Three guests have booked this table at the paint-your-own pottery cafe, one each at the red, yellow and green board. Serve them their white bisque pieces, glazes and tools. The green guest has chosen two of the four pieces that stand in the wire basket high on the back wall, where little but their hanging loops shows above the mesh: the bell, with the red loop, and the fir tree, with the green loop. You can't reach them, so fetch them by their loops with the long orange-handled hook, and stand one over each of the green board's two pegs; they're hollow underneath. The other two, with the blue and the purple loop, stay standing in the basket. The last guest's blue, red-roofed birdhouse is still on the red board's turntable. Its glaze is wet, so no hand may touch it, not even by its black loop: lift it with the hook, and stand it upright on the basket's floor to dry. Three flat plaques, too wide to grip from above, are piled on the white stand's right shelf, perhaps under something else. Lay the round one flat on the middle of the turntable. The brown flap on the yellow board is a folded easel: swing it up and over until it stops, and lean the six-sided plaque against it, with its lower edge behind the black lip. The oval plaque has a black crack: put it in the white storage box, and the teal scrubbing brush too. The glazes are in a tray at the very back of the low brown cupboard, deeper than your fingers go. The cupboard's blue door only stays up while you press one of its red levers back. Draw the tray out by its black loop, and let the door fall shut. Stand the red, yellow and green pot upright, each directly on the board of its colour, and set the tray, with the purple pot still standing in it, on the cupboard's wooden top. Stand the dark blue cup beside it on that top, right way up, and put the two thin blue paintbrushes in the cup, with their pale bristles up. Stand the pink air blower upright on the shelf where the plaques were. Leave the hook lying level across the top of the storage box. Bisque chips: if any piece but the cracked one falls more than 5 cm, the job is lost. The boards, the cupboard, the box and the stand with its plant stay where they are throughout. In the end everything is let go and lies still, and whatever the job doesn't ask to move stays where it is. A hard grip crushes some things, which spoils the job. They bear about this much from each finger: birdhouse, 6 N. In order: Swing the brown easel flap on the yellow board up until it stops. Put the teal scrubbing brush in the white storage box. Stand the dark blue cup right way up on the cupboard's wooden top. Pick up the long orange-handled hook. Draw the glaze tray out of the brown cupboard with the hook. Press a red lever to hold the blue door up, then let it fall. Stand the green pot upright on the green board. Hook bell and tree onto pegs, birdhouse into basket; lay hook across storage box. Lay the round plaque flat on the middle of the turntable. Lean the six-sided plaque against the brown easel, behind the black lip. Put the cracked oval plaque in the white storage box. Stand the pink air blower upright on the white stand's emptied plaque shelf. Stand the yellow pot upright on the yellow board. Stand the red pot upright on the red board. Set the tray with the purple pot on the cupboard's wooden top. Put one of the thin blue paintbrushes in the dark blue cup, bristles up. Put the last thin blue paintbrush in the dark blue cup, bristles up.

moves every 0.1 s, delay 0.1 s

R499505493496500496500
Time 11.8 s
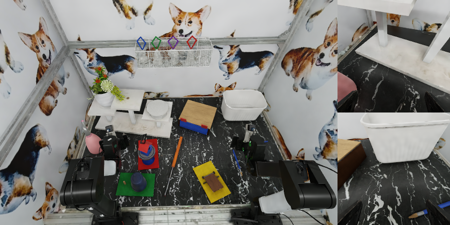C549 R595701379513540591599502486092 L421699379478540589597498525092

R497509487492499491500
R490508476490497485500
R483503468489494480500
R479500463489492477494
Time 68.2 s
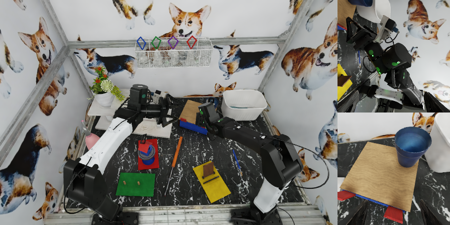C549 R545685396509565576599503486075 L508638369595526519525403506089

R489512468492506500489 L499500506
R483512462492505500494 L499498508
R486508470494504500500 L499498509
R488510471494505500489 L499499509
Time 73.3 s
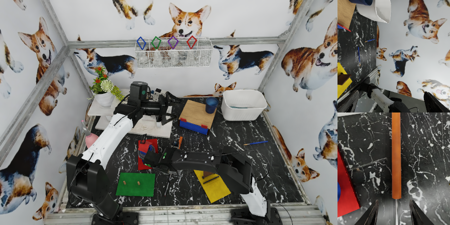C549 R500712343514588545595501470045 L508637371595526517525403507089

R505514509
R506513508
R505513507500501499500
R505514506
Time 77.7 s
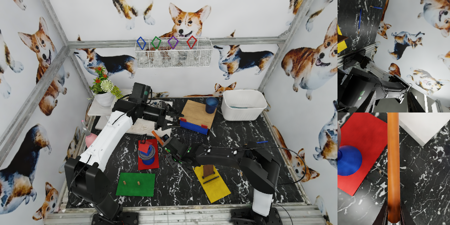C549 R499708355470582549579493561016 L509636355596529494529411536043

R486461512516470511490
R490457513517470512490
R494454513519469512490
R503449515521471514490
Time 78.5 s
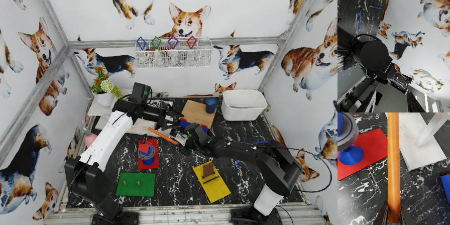C549 R507698366443569545547482586016 L509636355596529494529411536043

R517450515519486515490
R512454512517489513490
R512451512518490513490
R513450511519490514490
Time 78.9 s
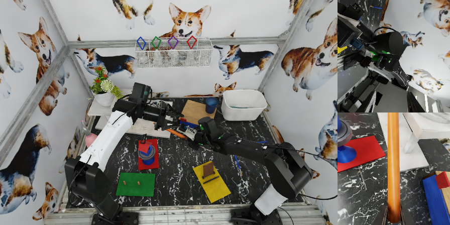C549 R515692372436560547542476587016 L509636355596529494529411536043

R519447513521490515490
R515451511519492513490
R513449509520492513490
R514447507522491513490
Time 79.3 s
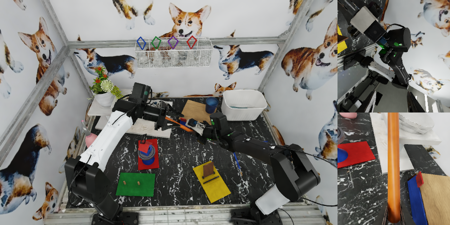C549 R523685378430550552542470586016 L509636355596529494529411536043

R520445509523491514490
R516450507521493512490
R515448503523491511490
R516446498526490511490
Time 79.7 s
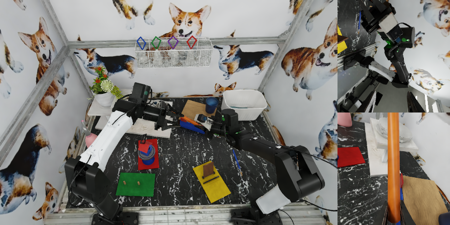C549 R531679384426538556543463582016 L509636355596529494529411535043

R515448496525490510490
R516447493529490509490
R513446486532488508490
R507449476534486507490
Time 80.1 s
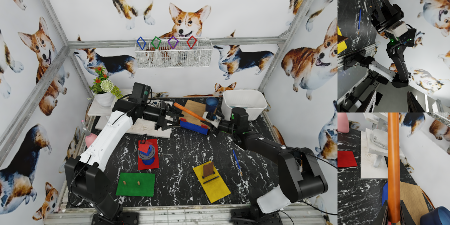C549 R538671386421523557542451577016 L509636355596529494529411535043

R503451470535486505490
R492450463536485504490
R484449459536484504490
R479446457536485505490
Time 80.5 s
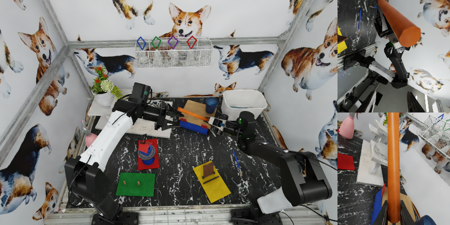C549 R539666381416509554537438569016 L509636355596529494529411535043

R476446457535485505490
R482453464528489505490
R486457468525491505490
R488462471522493505490
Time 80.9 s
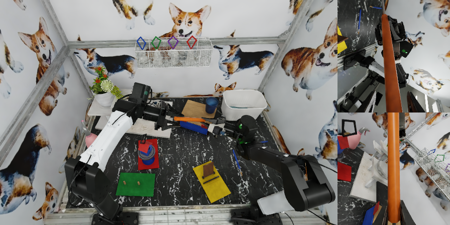C549 R533656373411495545532424556016 L509636355596529494529411535043

R487465471520493504490
R489468473518494504490
R491470475516494504490
R493473477514495504490
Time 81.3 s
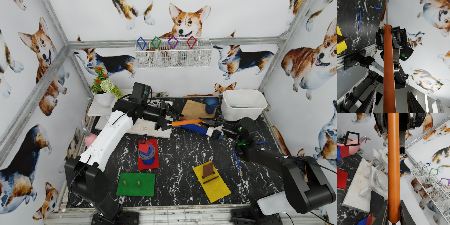C549 R529651369408489539531418549016 L509636355596529494529411535043

R494476478512495504490
R495477479512496503490
R495477479512496503490
R495477480511496503490
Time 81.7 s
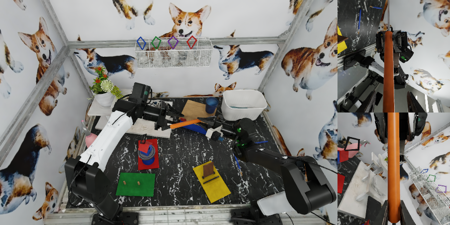C549 R527649367408486535530416545016 L509636355596529494529411535043

R496478481510496503490
R498479482510497503490
R500479484509497503490
R500480484509497503490
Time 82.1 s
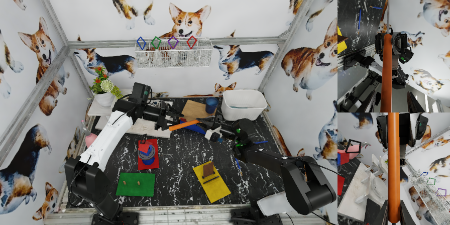C549 R525648366407485534530415544016 L509636355596529494529411535043

R500480484508498503490
R500480485508498503490
R500484487507498503490
R501492492504499502490
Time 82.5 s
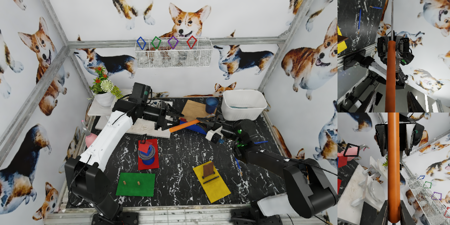C549 R525644363407481532531413539016 L509636355596529494529411535043

R500500497
R500502499
hold
hold
